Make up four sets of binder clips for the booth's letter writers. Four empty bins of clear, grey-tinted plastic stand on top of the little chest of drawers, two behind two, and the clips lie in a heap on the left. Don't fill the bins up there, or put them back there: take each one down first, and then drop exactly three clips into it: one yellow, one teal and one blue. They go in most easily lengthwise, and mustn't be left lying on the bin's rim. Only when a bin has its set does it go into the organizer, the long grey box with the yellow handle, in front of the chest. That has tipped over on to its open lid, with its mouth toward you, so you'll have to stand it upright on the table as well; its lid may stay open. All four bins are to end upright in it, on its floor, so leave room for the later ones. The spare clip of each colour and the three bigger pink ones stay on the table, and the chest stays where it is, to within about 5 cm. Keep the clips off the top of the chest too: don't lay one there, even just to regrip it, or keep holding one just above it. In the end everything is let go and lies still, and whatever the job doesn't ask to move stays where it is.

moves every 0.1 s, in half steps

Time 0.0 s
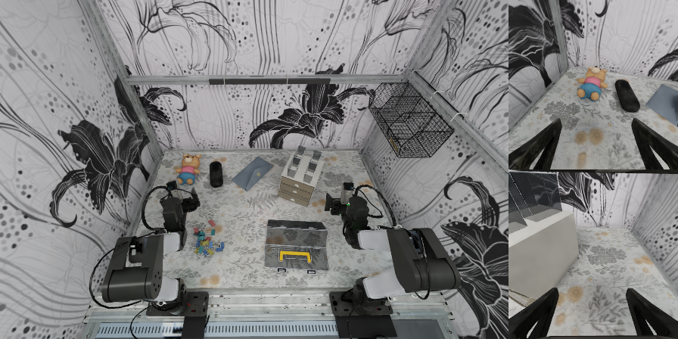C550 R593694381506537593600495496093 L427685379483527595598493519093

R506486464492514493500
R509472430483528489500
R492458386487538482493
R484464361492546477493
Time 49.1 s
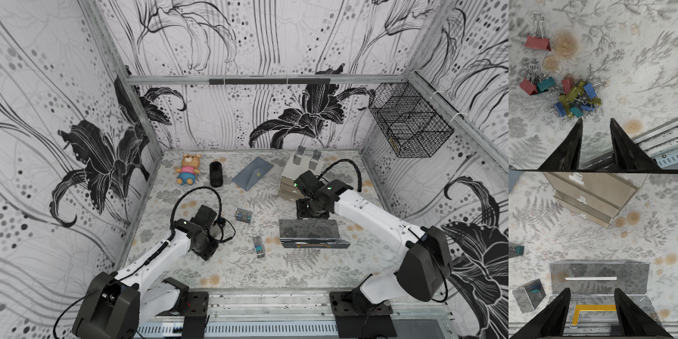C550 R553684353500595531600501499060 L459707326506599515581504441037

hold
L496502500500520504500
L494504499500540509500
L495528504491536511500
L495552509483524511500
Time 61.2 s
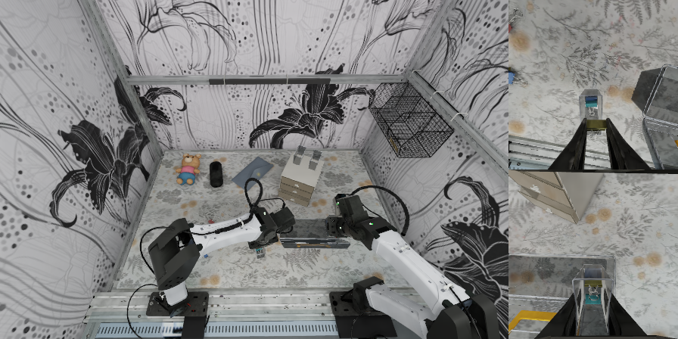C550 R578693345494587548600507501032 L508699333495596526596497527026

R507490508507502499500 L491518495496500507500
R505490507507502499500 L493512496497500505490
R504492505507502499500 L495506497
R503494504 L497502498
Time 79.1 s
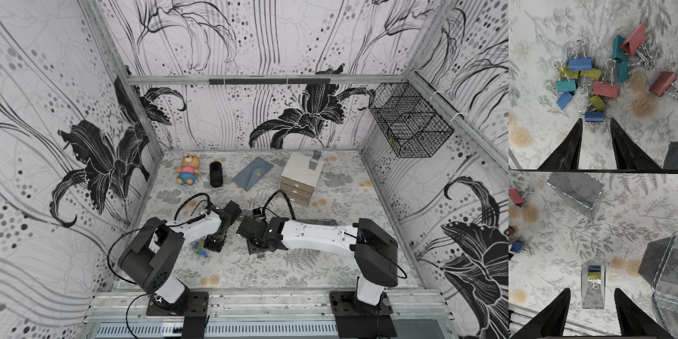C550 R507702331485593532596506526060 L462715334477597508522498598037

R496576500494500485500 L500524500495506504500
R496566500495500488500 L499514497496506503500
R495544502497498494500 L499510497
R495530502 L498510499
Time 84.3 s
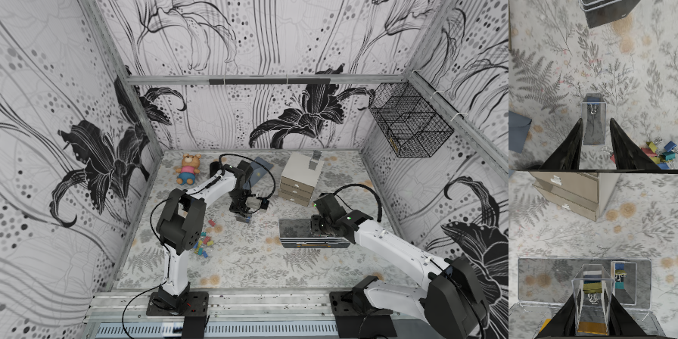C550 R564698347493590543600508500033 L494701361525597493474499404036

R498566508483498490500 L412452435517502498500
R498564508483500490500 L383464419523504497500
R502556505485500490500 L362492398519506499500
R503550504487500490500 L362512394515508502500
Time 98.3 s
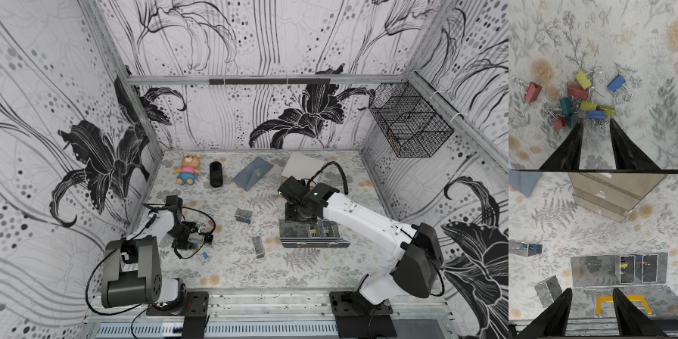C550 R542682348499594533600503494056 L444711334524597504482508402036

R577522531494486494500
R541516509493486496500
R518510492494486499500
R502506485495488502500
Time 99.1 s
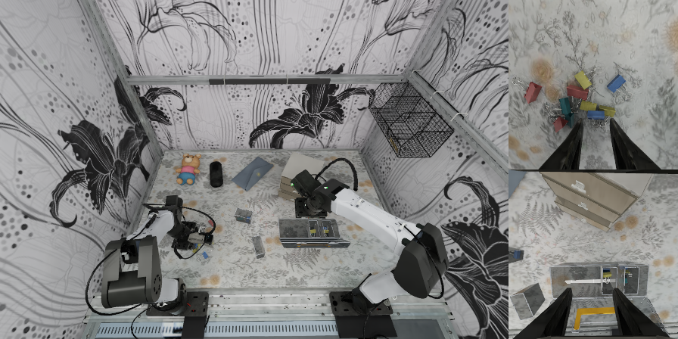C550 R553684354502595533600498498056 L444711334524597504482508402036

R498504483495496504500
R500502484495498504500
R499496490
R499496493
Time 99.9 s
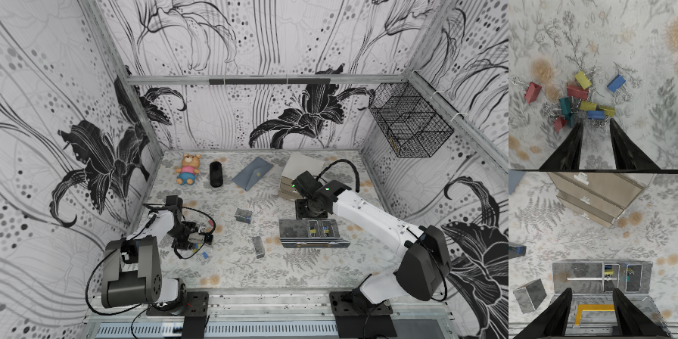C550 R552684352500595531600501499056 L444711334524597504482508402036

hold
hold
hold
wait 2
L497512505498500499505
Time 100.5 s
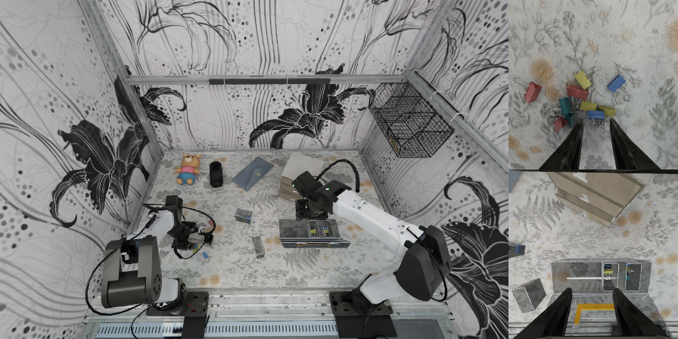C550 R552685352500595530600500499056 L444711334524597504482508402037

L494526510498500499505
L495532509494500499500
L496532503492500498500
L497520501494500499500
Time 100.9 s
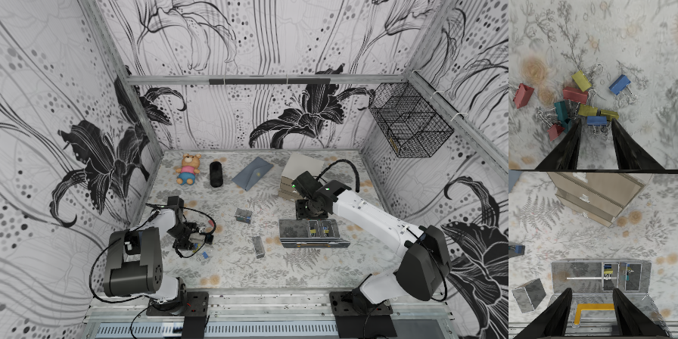C550 R552685352500595530600500499056 L444715334524597501482505402040

L498510499
L498506499
L499504497
L499504497
L499504497
L499504497
L498504499
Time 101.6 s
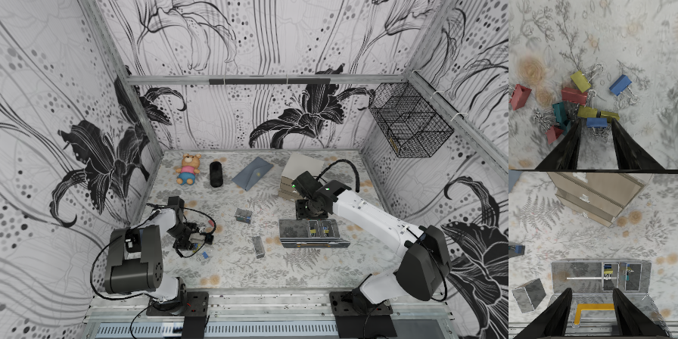C550 R552685352500595530600500499056 L444716334524597500482504402040

L499502493497498498478
L502498488494498499478
L503466499500498500488
L502434513508498502495
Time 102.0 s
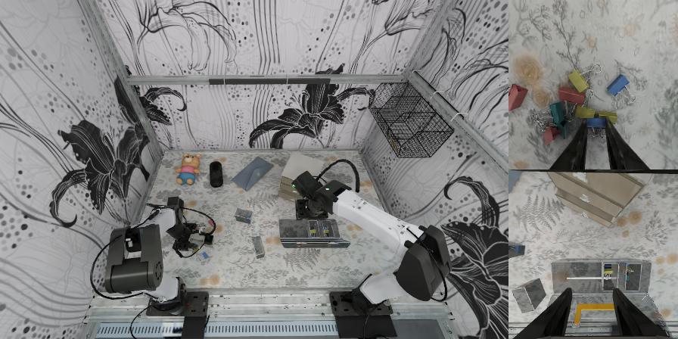C550 R552685352500595530600500499056 L444715333524597499482503402024

L539420520513458505495
L576418524515418506495
L604440514511382504505
L603460512510354499500
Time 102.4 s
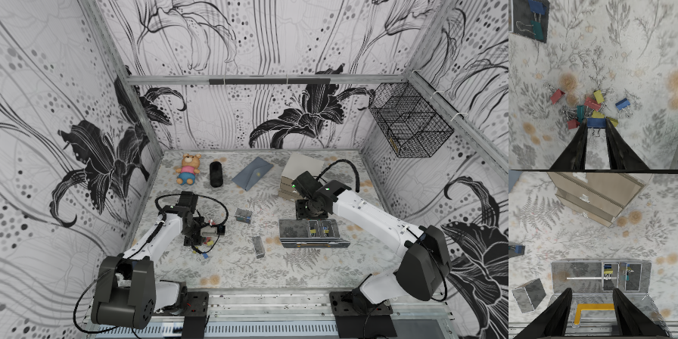C550 R552685352500595530600500499056 L454704336521597513501513401024

L599472519507332495500
L611466527511318492500
L631458525517308491500
L648450523520296488500
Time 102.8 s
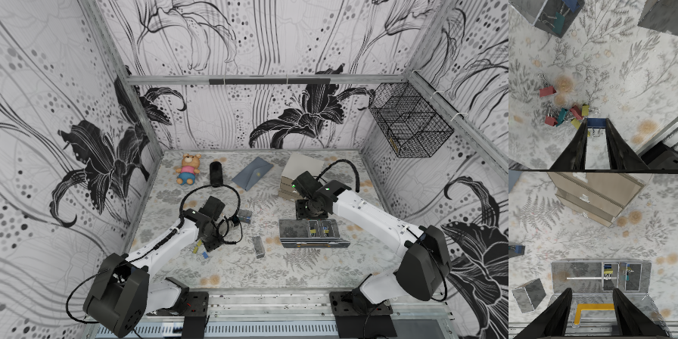C550 R552685352500595530600500499056 L466704334510598517550510414024

L676444520521286482500
L699444505521278479500
L710456498516286475500
L720468494515296469500
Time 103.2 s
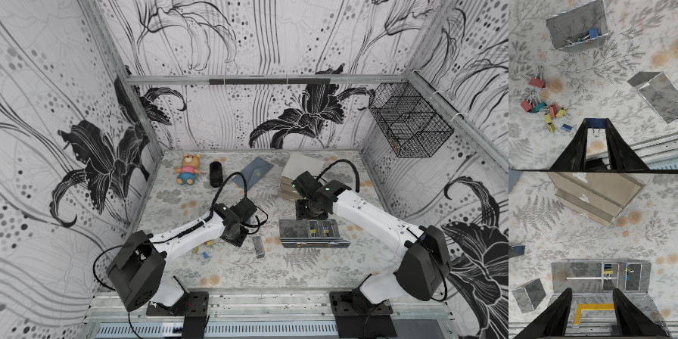C550 R552685352500595531600500499056 L486699336500598521591509460024

L680492488513330473500
L634516485513364477500
L581518486510396485500
L529510493508430493500
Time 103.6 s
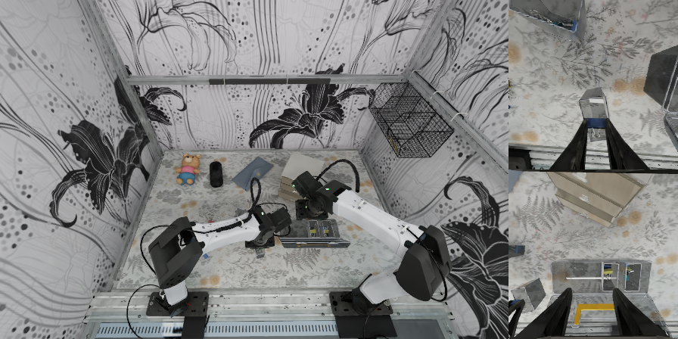C550 R552685352500595531600500499056 L506703332496598521600503507024

L499488511512456495500
L498478520513474498500
L500478521513484498500
L500478521512490500500
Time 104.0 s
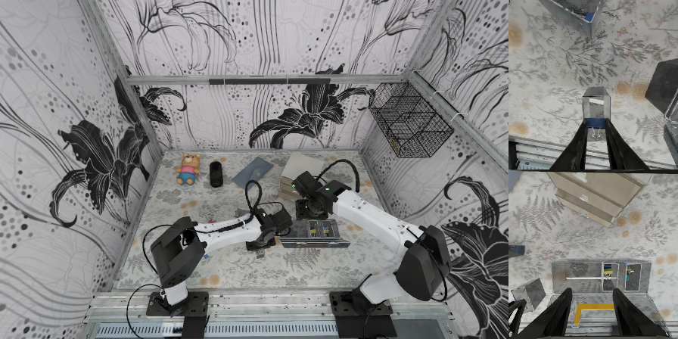C550 R552685352500595531600500499056 L506704331494598520598501522024

L499480518512492500500
L500482516511494501500
L499488511509496500500
L499492506
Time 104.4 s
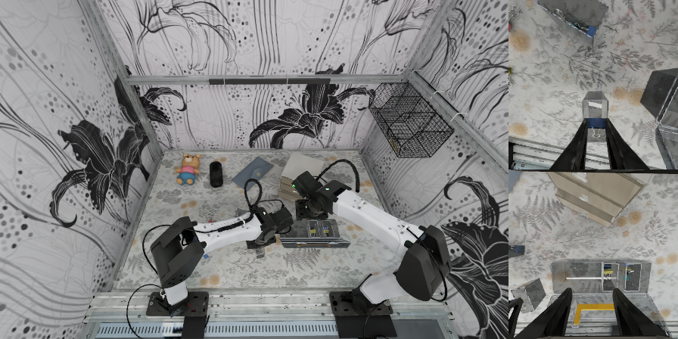C550 R552685352500595531600500499056 L506702333493597524597501526024

L500496500
L501496498
L502496497
L502498497
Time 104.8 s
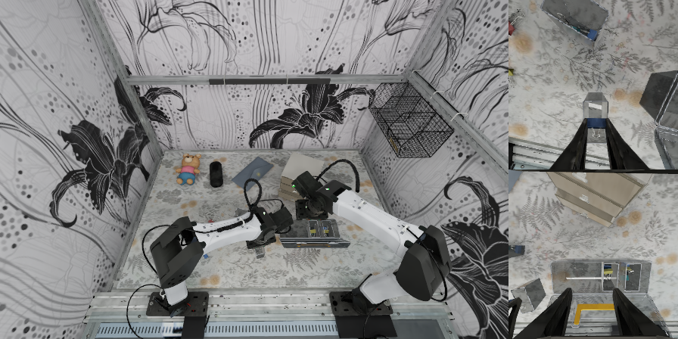C550 R552685352500595531600500499056 L506701334493597525596500526024

hold
hold
hold
hold
L499502497497502501514
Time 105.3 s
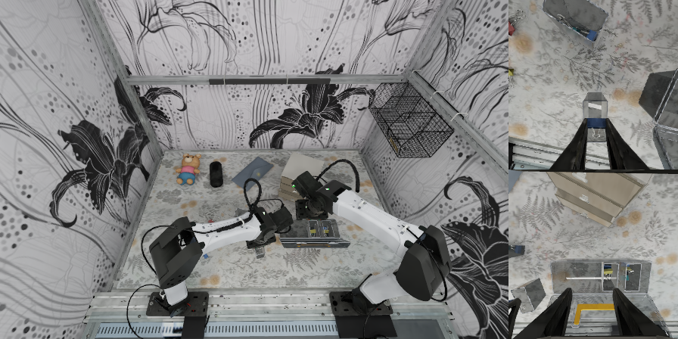C550 R552685352500595531600500499056 L506701334493596525596500526026

L497502498497502501513
L465478492499492497508
L434456486501484494500
L381466484503462490500
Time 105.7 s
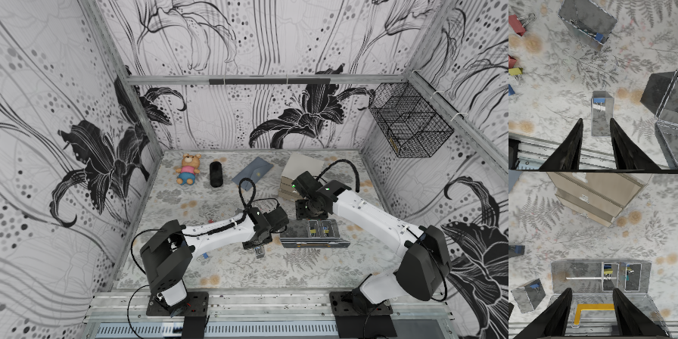C550 R552685352500595531600500499056 L500697333495596527595496530036

L346492485503442490500
L321524481501428494500
L324538480500422496500
L333536487505422491500
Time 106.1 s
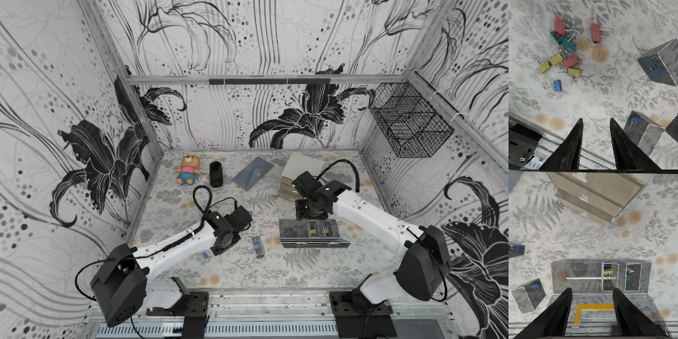C550 R552685352500595531600500499056 L471698329489596526578492562036

L342532497510422490500
L366542510512436491500
L388556520513450493500
L436566517503474499500
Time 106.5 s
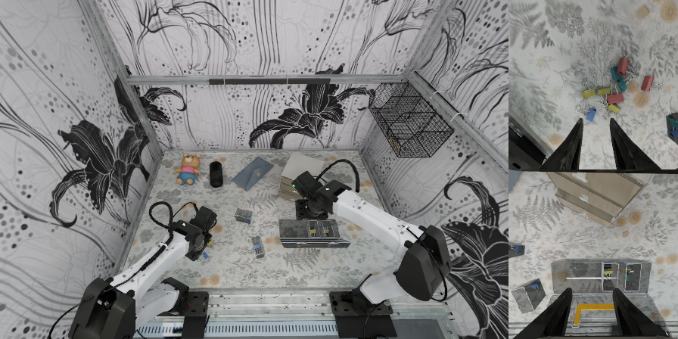C550 R552685352500595531600500499056 L448704328483595525550487585036

L472568514495494502500
L497544510492506502500
L501524503493506501500
L502508501
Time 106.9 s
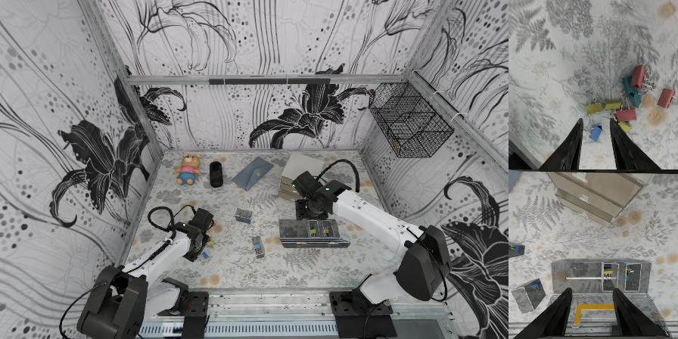C550 R552685352500595531600500499056 L444711329480596521547490588036

L501508498
L501508498
L501508498
L501508498
L501508498
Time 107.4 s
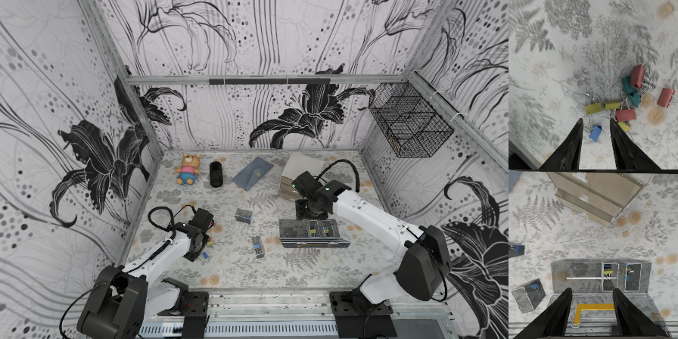C550 R552685352500595531600500499056 L444712329480596522548490587036

L500508496
L500506496
L500504496
hold
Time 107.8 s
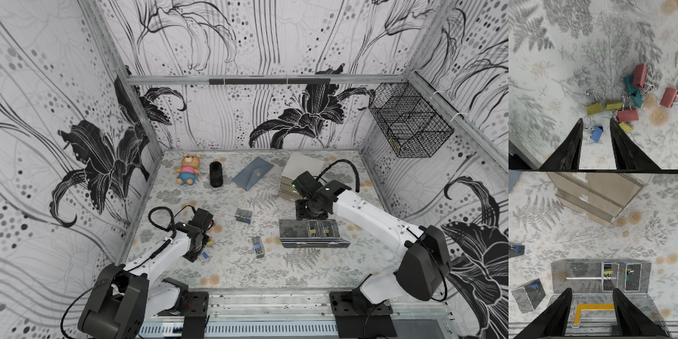C550 R552685352500595531600500499056 L444712329481596520548491587036

hold
hold
L502520508496498503507
L503538515491498504507
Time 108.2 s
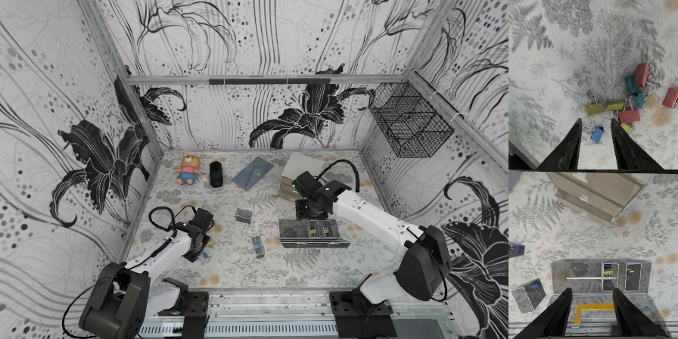C550 R552685352500595531600500499056 L444714329480596518548494587041

L501542510488498505500
L501532507491498504500
L502514505
L501512503
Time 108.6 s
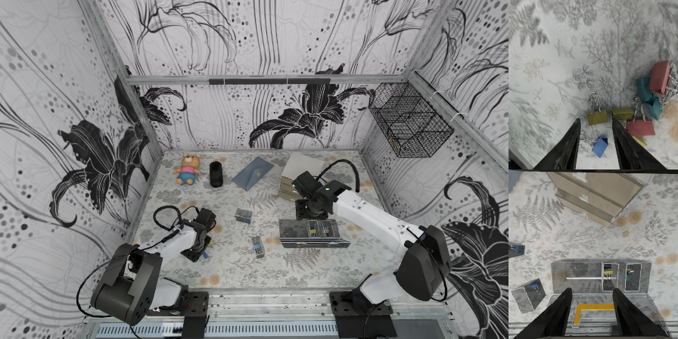C550 R552685352500595531600500499056 L444718328478597512548500588043

L503510504
L503510504
L503510504
L503510504
L503510504
L501510503
L499510497497500501476
L496510491494500503476
L503476495496504500487
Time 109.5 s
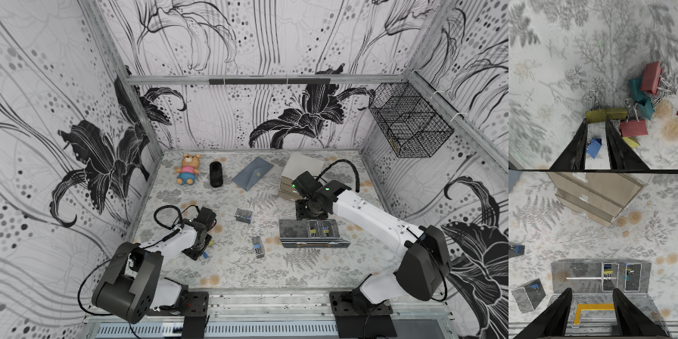C550 R552685352500595531600500499056 L445718330479597514548497588025

L510444499498510499494
L543426526503554495494
L574418560512596491495
L592440565509630491505
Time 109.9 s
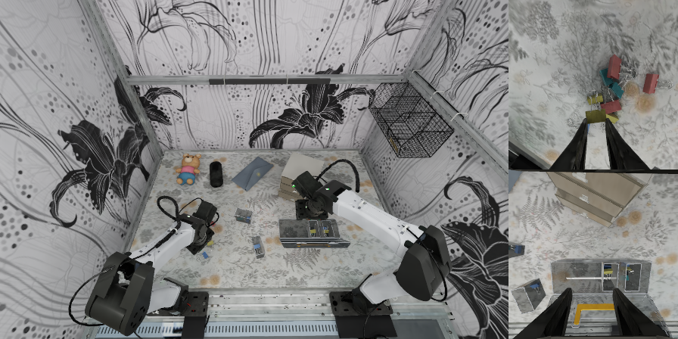C550 R552685352500595531600500499056 L450709335487597521569494572025

L597462556503648495500
L595468551505656496500
L594468552507662495500
L593464551511664492500
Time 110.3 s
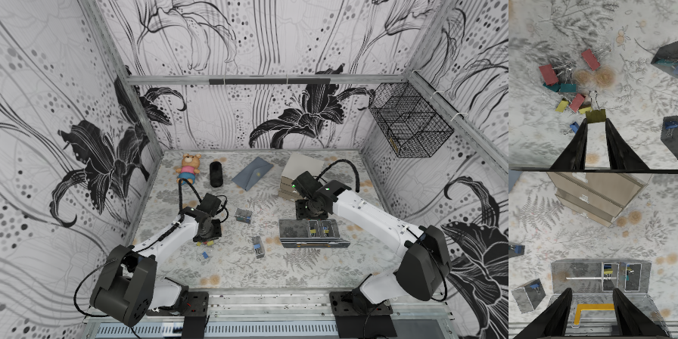C550 R552685352500595531600500499056 L462706341505598521599493508025

L588462551514664492500
L581462547513664493500
L572462543513662493500
L566464537509660496500
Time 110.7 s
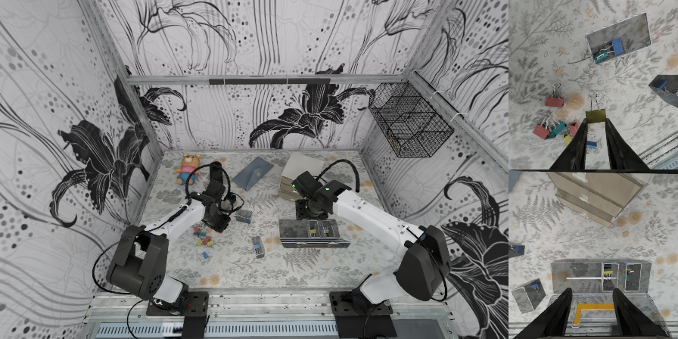C550 R552685352500595531600500499056 L472702349521597513576492436025

L562466532505660496500
L561468534505660496500
L562468537503660495500
L567476544507648495500
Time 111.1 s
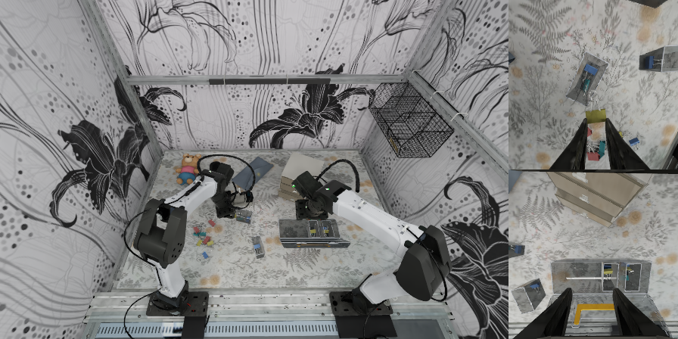C550 R552685352500595531600500499056 L480699359525597500521495402025

L574484548512638495500
L556506522510598494500
L534526501506562494500
L512522482497532496500
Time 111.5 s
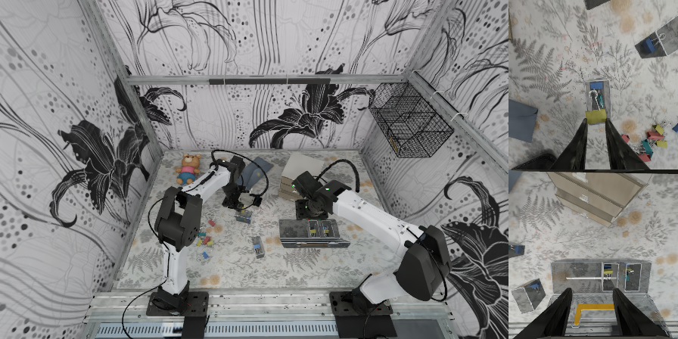C550 R552685352500595531600500499056 L488700366522597493465501406025

L508512486495516497500
L509504491496508495500
L511502492497504496500
L511500492496502495500
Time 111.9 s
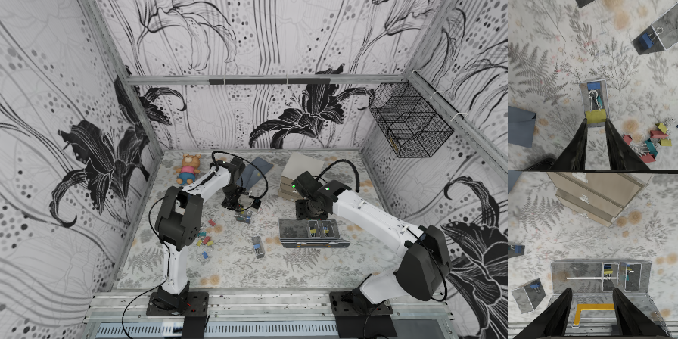C550 R552685352500595531600500499056 L488701366522597492461501408025

L511500492
L511500492
L511500492
L508500493
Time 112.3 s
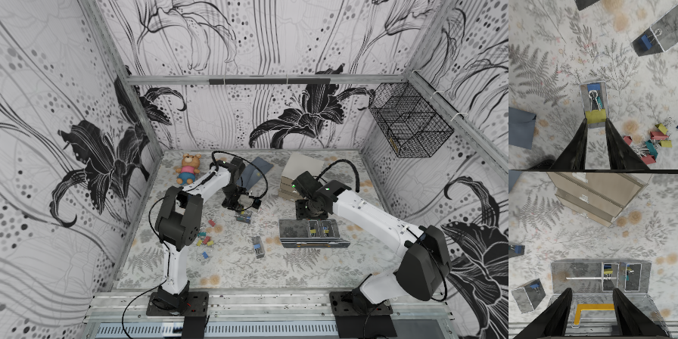C550 R552685352500595531600500499056 L488701365523597491461501408025

L507502495
L505500496
hold
hold
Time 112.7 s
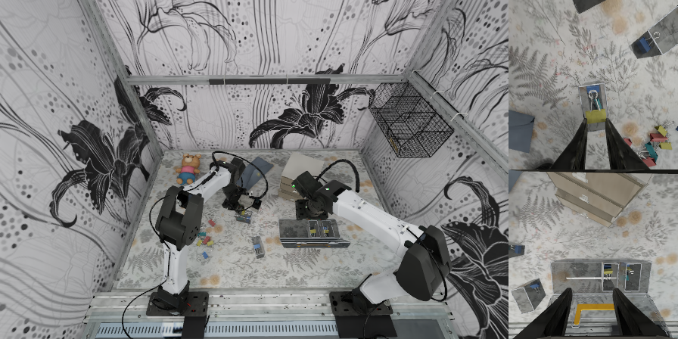C550 R552685352500595531600500499056 L489702365524597490461500408025

hold
hold
hold
hold
R497500501 L499498502502500501514
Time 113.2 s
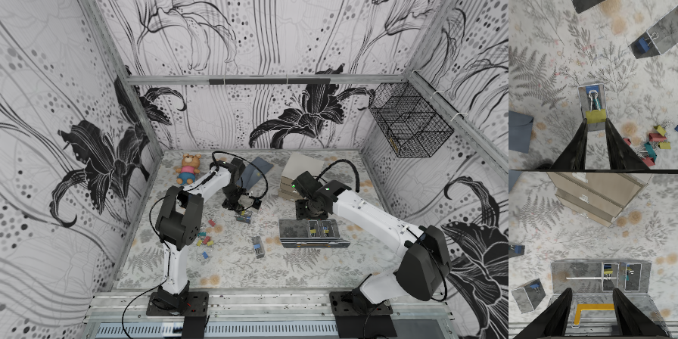C550 R552685352500595531600500499056 L489702364524597489461499408026

R497502501499498502500 L497496501503500504513
R448498515503480506500 L470472492511500509508
R400494527507462513500 L443450484520502513500
R347498532507430516500 L397460459527502522500
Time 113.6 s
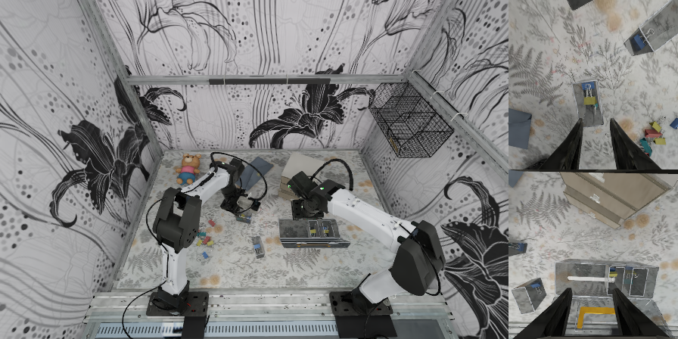C550 R549686353499595530600499504056 L487701363522597490461500408036

R313496531508406518500 L364474445533502527500
R308498524507388516500 L344500431533502532500
R312502517506378515500 L344516431532504534500
R321504513507376513500 L355524435529506530500
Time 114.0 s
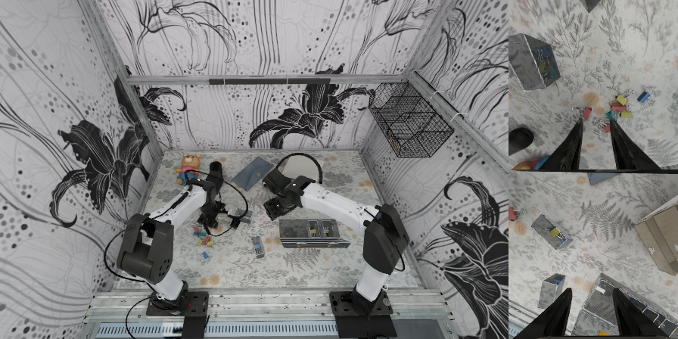C550 R522689358481595525586504550056 L466699348510599500460504408036

R327504511508374511500 L361528441529508525500
R334510520513382510500 L393538466527508517500
R341518526518390508500 L424550485523510513500
R395540517515422502500 L461556504511510509500
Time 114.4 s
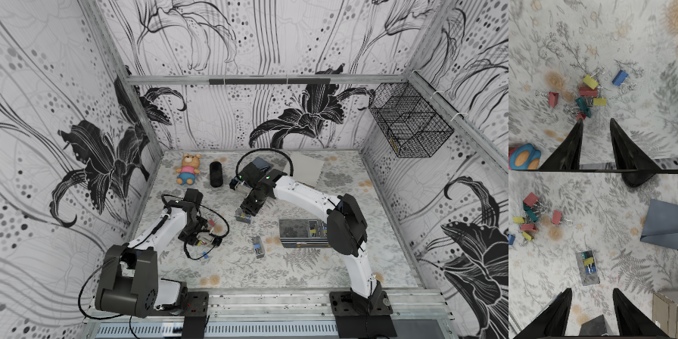C550 R497693364467593517547501588056 L448705337503600508459508409036

R443556507509450496500 L479560509503508506500
R482540492502472497500 L488538509500504504500
R488514493502484501500 L487522502
R488498493501490503500 L489506503
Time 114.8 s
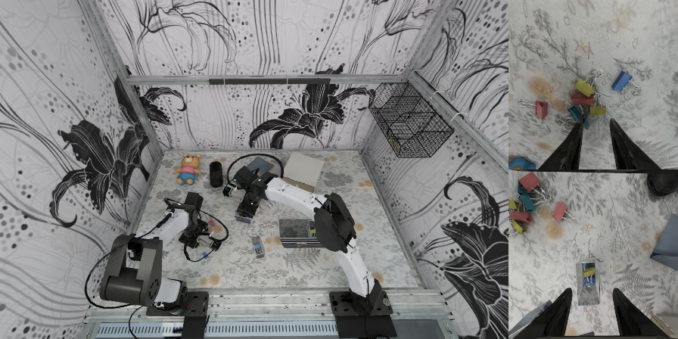C550 R492701366468594513529497596056 L447712337502600505456506411036

R488496493500492504500 L488504500
R490496492500494504500 L488502500
R489496491500494504500 L488502500
R489496491500496504500 L488502500
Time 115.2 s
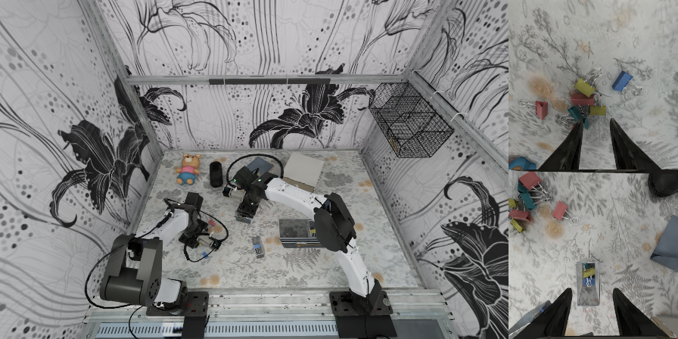C550 R492701366468594513528496596056 L447712337502600506455506411036

R490494494500496504500 L488502500
R490494492 L490500501
R492494493 L492500502
R496494495 L496498503
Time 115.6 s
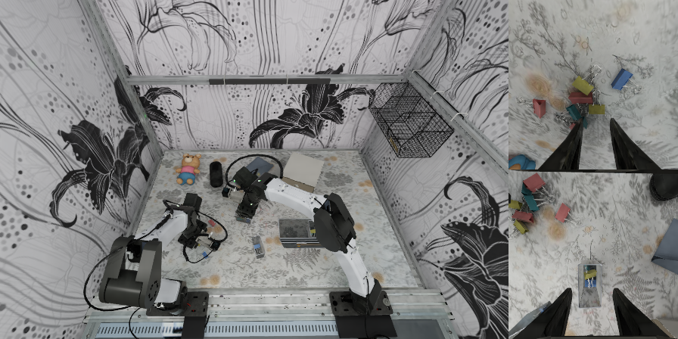C550 R491701365466593513527497596056 L446712337501600507456507410036

R497494496 L497500501
R498494499
R500496500
R500496500
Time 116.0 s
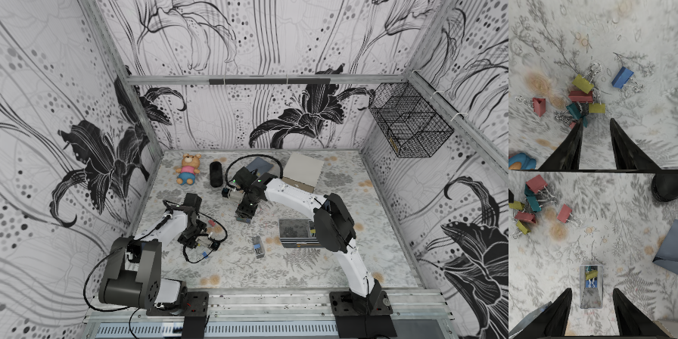C550 R490701365466593512526497596056 L446712337500600508456507410036

R500496500
R500496500
R500496500
R500496500
R500494500
R500494500
R499494502
R499494502
R500494500
R501494503
R501494503
R499496502
R502514501497500498500 L521496500493480459500
R501532503496500495500 L539492499487458417500
R501552503492500493500 L519514499483462436500
R501570503491500491500 L503538499482480471500
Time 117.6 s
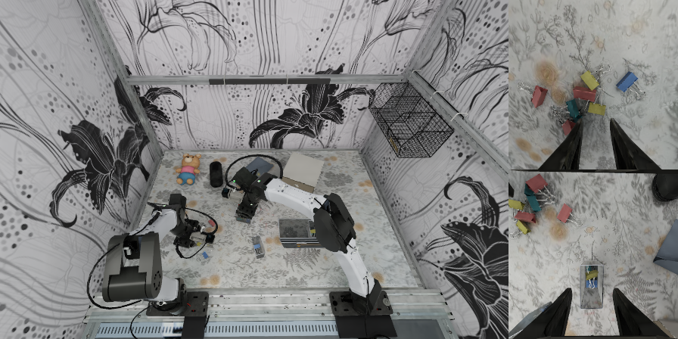C550 R490701365466593512526497596056 L445714337522597504476510403036

R501580503490500490500 L505542498483498493500
R501586503490500490500 L505536503490500497500
R501568503491500491500 L504520505
R501550503494500494500 L503516502
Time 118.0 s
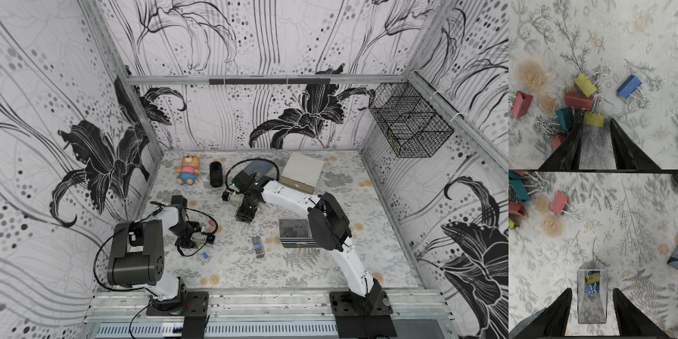C550 R491708364469595509526499596056 L445718336524597499477505403036

R501540503496500495500 L504510500
R501536503496500495500 L504510500
R501538503496500495500 L504510500
R503538502496500495500 L504510500
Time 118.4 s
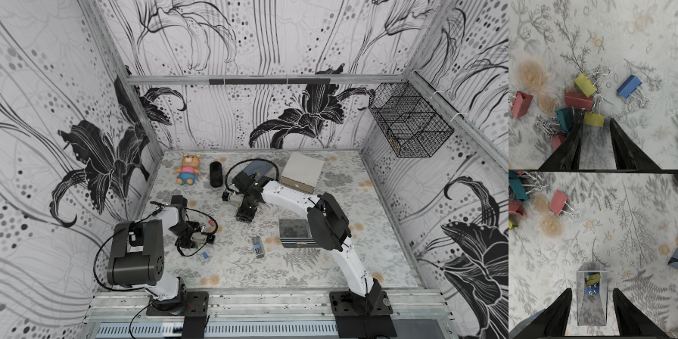C550 R491709364469595509526499596056 L445718336524597499477505403036

R502534501496500495488 L504510500
R501524503497500498488 L504510500
R504510500497500498479 L505510496495500497482
R507498499498500499485 L504510493492500498482
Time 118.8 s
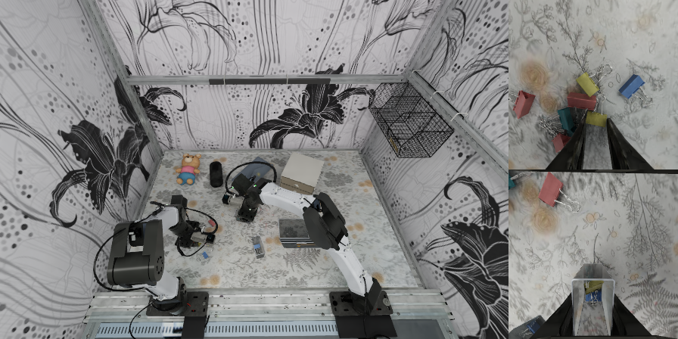C550 R491713364471596507526501596036 L445718337524597501477506403027

R503442511509506505492 L507480495496496500490
R499390522517512510500 L509450500498494499493
R548368517521556516500 L548432497502450501493
R597352511523600524500 L586422497505408503493
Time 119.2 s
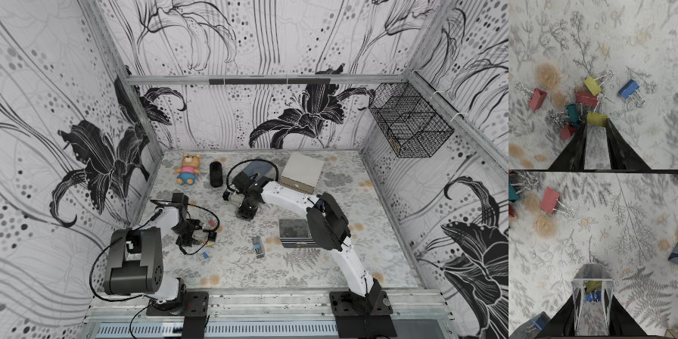C550 R494707364471595513536498593033 L449711337523597506485509402026

R645364491521634528500 L612438489504370500490
R654384494523652529500 L606460481498344495490
R651416488518658533500 L602476486496322491504
R652440473513658535500 L611472493499306490500
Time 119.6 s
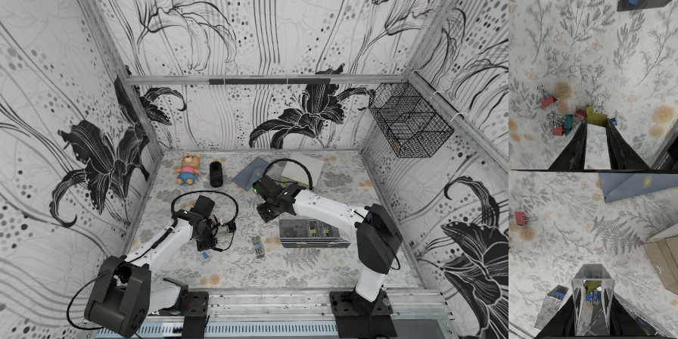C550 R517692358479591536586500550033 L464705333516598515532509406026

R653458450504628534500 L630462492506296490500
R653462439499598534500 L646452492512282486490
R650470444501560528500 L670442491515270485490
R648480456503536520500 L687442480513260484504
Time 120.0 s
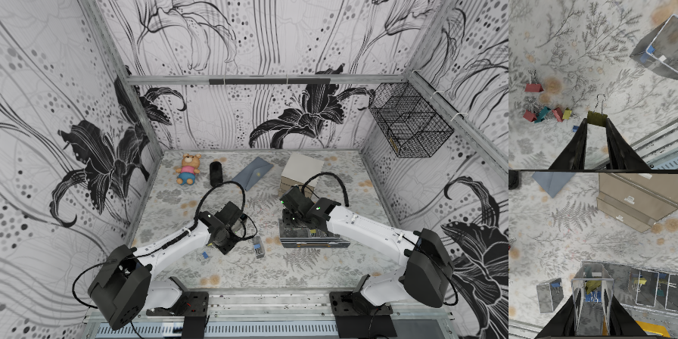C550 R540688348484589543599514508033 L478703331506598519577508437026

R607512480503520506500 L701452472512264482500
R563540494499510497500 L712462469513268480500
R528540499499502493500 L678488468514302483490
R516524500499500493500 L639512472514336487490
